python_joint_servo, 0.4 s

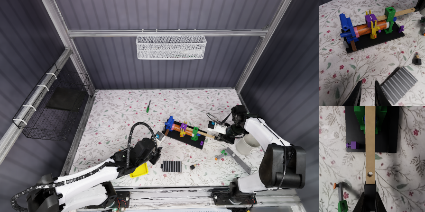R joints -7 84 57 -56 -17 -72, 271 -283 91, 14 28 -95, 91 -40 1, 16. L joints -55 59 33 -12 -10 -6, 205 58 138, 58 -54 -62, -70 -72 -3, 21. Camera -123 62 872, 63 -1 -78, -2 -100 0
right.servo_j([-0.115, 1.468, 0.997, -0.983, -0.294, -1.255])
right.gripper.move(0.016)
left.servo_j([-0.965, 1.026, 0.571, -0.213, -0.167, -0.102])
left.gripper.move(0.021)

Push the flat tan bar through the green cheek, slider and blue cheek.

right.servo_j([0.015, 1.514, 1.053, -0.938, -0.276, -1.101])
right.gripper.move(0.014)
